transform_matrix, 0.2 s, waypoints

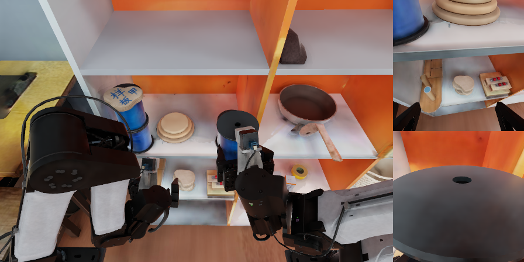R 225 -97 431, 97 16 -18, 18 -98 7, 75. L 236 107 256, 87 -15 -46, -14 -99 5, 94. Camera -93 -10 862, 65 2 -76, 1 -100 -1
right matrix: 0.162 0.175 0.971 0.225 0.096 -0.982 0.162 -0.097 0.982 0.067 -0.176 0.431; gripper: 0.075
left matrix: 0.465 -0.137 0.875 0.236 -0.019 -0.989 -0.145 0.107 0.885 0.051 -0.462 0.256; gripper: 0.094

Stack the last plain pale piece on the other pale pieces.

right matrix: 0.137 0.199 0.970 0.227 0.038 -0.980 0.196 -0.067 0.990 0.010 -0.141 0.433; gripper: 0.034
left matrix: 0.515 -0.170 0.841 0.228 -0.073 -0.985 -0.155 0.125 0.854 0.018 -0.519 0.273; gripper: 0.095
